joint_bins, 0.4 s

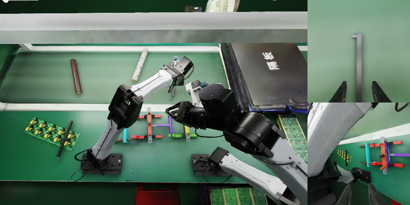R joints 45 54 66 -53 -15 64, 161 -48 301, 33 70 -63, -6 -66 -75, 28. L joints -44 139 118 -43 -15 -36, 441 -101 64, 49 -11 -87, -11 -99 7, 41. Camera 3 5 773, 38 2 -92, 1 -100 -2

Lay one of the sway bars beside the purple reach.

128 120 126 131 130 121 76 128 130 131 126 128 128 113
